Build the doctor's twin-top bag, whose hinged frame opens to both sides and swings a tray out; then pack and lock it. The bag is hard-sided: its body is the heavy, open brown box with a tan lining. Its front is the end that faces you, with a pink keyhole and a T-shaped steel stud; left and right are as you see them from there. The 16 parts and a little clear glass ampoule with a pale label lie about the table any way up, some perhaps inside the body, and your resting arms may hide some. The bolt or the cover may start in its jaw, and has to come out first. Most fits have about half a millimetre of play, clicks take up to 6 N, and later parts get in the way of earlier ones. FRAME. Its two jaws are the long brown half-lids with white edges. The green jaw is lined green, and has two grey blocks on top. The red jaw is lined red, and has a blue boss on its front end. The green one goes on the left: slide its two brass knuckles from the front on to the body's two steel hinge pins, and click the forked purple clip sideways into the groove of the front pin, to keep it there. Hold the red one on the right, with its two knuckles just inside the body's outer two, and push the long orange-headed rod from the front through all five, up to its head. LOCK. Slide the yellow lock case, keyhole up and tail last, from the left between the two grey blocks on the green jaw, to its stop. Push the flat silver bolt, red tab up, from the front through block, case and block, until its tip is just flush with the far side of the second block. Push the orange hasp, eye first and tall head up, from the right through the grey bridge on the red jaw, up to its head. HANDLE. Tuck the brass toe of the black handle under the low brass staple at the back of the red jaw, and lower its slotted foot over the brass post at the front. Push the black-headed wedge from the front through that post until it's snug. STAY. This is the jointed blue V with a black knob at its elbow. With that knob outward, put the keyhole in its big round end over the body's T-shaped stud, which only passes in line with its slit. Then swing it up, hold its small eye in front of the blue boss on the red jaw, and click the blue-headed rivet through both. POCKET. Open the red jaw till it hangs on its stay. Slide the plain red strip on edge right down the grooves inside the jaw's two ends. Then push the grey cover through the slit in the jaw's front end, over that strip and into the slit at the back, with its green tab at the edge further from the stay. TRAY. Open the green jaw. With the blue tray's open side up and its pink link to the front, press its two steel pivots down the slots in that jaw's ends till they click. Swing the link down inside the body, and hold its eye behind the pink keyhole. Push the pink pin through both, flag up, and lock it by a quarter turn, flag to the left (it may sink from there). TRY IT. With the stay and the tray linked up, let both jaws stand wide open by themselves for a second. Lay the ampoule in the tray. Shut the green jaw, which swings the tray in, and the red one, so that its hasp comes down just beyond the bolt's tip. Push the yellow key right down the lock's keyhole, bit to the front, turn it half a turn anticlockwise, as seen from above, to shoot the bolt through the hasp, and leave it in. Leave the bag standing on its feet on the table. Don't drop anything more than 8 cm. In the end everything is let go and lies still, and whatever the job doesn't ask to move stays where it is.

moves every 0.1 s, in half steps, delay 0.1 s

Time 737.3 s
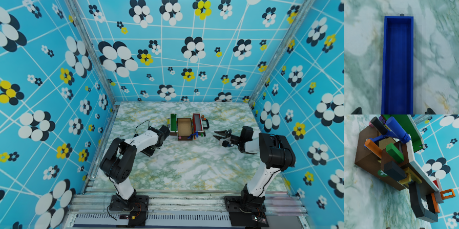C549 R566698374411514544512416552025 L454710352451585522536497593060

L480532518
L483526518
L482524517
L484522515
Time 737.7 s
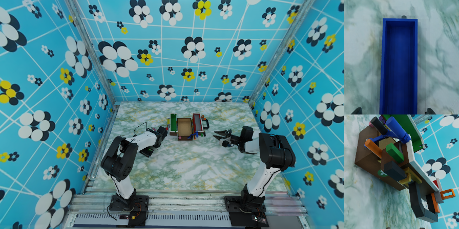C549 R566698374411514544512416552025 L452714353451585522536497593060

L487518513
L487516513
L485516510
L483518511
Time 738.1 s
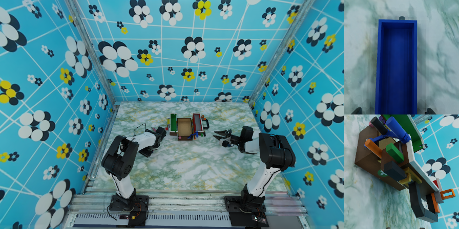C549 R566698374411514544512416552025 L450717354452585523536496593060

L487516509
L490510507
L492506505
L492504505
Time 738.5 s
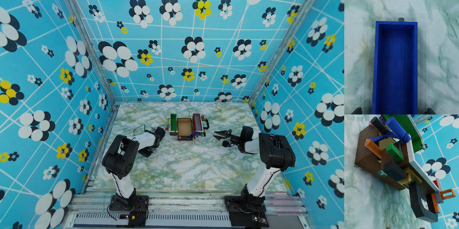C549 R566698374411514544512416552025 L449718355452585523536496593060

L492504503
L492504503
L492504503
L492504503
L491504501
L491504501
L491504501
L492502503
L492502503
L492502503
L492502503
L494502502
L494502502
L494502502
